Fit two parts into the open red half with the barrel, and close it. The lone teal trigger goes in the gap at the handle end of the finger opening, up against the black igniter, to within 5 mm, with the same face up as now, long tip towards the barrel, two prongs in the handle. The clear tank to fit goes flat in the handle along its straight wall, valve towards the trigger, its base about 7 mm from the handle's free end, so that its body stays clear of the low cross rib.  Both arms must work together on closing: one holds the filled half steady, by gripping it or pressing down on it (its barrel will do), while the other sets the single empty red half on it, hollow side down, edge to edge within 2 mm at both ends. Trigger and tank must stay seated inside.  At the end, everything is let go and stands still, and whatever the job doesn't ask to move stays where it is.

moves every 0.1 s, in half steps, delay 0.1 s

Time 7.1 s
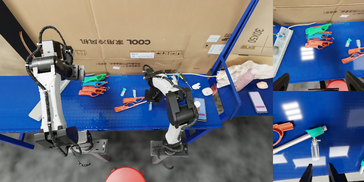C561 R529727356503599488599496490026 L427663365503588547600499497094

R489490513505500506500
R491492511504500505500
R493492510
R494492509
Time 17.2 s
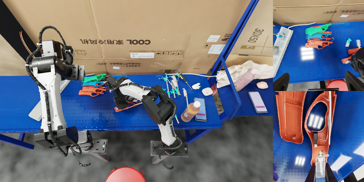C561 R479730350490599494536498407015 L427663365503588547600499497094

hold
R503504500
R503510498500502500500
R503514498
R502518496
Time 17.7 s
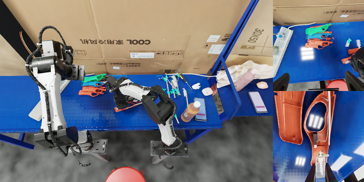C561 R479731349490599494535498406015 L427663365503588547600499497094

R502518499
R498518501
R500514503
R497512502
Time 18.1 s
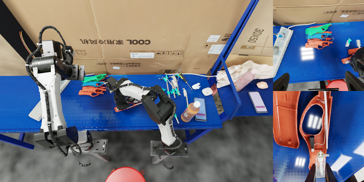C561 R480732349491599493535497406015 L427663365503588547600499497094

R497508502
R498508501
R500508503
R500508503
R498506501
R498506501
R498506501
R498506501
R498506501
R498506501
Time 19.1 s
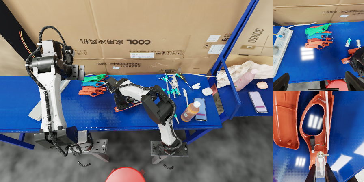C561 R480733349490599494534497406015 L427663365503588547600499497094

R501504502
hold
hold
hold
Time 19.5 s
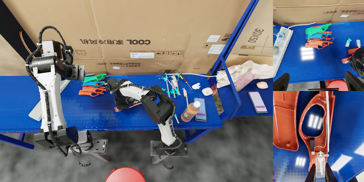C561 R480734349490599494534498406015 L427663365503588547600499497094

hold
R500504500
R500508500
R500508500
R498508501
R498506501
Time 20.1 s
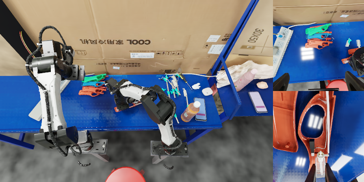C561 R480734349490599494534498406015 L427663365503588547600499497094

R498506501
R500504500
hold
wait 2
R500502500499500498526
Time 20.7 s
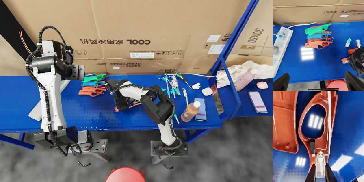C561 R480735349489599494534498406015 L427663365503588547600499497094

R500502500499500498526
R500500500499500498515
R500496500
R501482502
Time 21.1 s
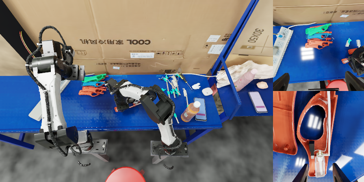C561 R480735349490599494534498406040 L427663365503588547600499497094

R501470502
R509440506
R514408509
R554394530503494498500
R596392547506490495500
R634406559507484490500
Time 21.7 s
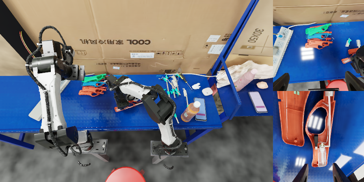C561 R482729352491599493534497406040 L427663365503588547600499497094

R646422565511478487500
R647442564513472483500
R647452564514468482500
R647456567514468482500
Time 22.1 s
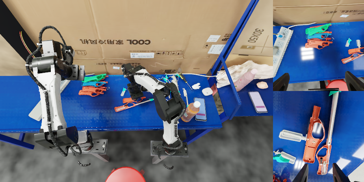C561 R503722363495600495537497407040 L427663365503588547600499497094

R648458568514466482500
R646462569514466482500
R646464572516466481500
R636478569516466481500
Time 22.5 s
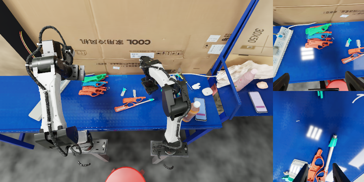C561 R526721374501600498545498411040 L427663365503588547600499497094

R628490568513468481500
R596514561511472485500
R571530554511478487500
R541530540510482490500
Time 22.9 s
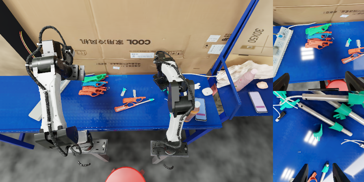C561 R544723381507600501553498415040 L427663365503588547600499497094

R524524530509488491500
R516512518507492493500
R516504515507494493500
R515498511504496492500
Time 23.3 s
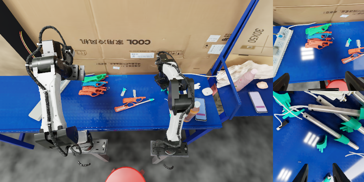C561 R546727384507600504557499418040 L427663365503588547600499497094

R517496510504496492500
R516496508504496492500
R514496509503496493500
R516496508503498493500
R516496508503498493500
R516494508503498493500
R516494508503498493500
R514494509503498493500
R516494508503498493500
R516494508503498493500
R514494509503498493500
R516494508503498493500
R516494508503498493500
R514494509505498494500
R514494509504498495500
R516494508503498493500
R515494507503498493500
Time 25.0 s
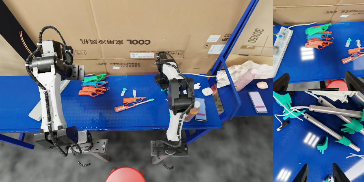C561 R546727385508600505558499418040 L427663365503588547600499497094

R515494507503498493500
R515494507503498493500
R515494507503498493500
R515494507503498493500
R513494508504498495500
R510494507
R507494507
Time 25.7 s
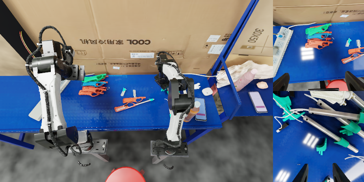C561 R547727385510599505558498419040 L427663365503588547600499497094

R505494506
R505494506
R505500506
R506506505
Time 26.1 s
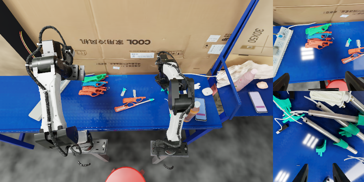C561 R548727385510599505559498419040 L427663365503588547600499497094

R506512505
R507518503
R506522498500502500500
R506524498
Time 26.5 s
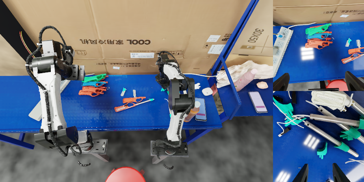C561 R549728386510599507558500419040 L427663365503588547600499497094

R506526498
R506528498497502500500
R506528498
R506528498
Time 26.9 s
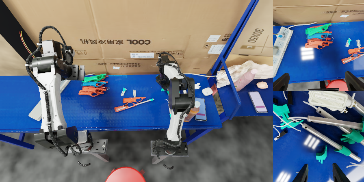C561 R550731386510599507558500418040 L427663365503588547600499497094

R503528498
R503526498
R503526498
R503526498
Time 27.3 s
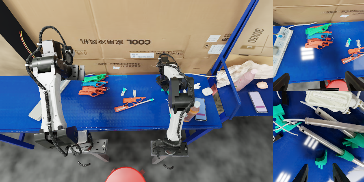C561 R550733386510599507558499418040 L427663365503588547600499497094

R502520496
R500516497
R500510497
R499510496
